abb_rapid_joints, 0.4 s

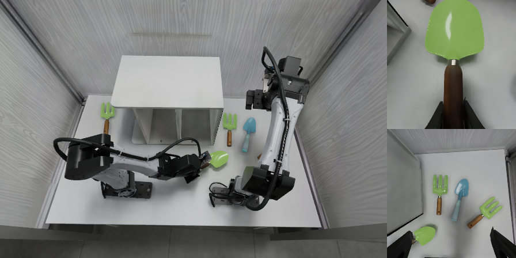R joints -13 78 98 -84 -6 -11, 278 -275 304, 46 1 -89, 0 -100 -1, 92. L joints -77 78 27 -1 -11 -13, 107 -66 38, 34 -54 -77, -86 -52 -1, 22. Camera -183 -45 904, 49 2 -87, 7 -100 2
T_ROB_R: MoveAbsJ [-13.3,77.6,97.5,-83.5,-6.2,-11.4], vmax, fine, tool0;
T_ROB_R: g_MoveTo 91.8;
T_ROB_L: MoveAbsJ [-76.6,78.3,26.7,-0.9,-11.0,-13.0], vmax, fine, tool0;
T_ROB_L: g_MoveTo 21.6;

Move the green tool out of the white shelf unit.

T_ROB_L: MoveAbsJ [-76.5,81.3,23.5,3.3,-10.2,-12.9], vmax, fine, tool0;
T_ROB_L: g_MoveTo 0.0;
